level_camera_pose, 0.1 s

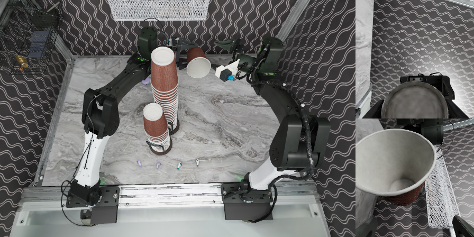R 141 526 509, -88 11 47, 1 -97 25, 89. L 66 561 549, 100 6 8, 4 -97 25, 65. Camera 830, 0 90 43, 100 0 0
R535631377412511547501403525089 L516640387600506508504403525065

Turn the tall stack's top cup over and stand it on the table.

R535630377412510547500402522090 L515634386600504507502403524063
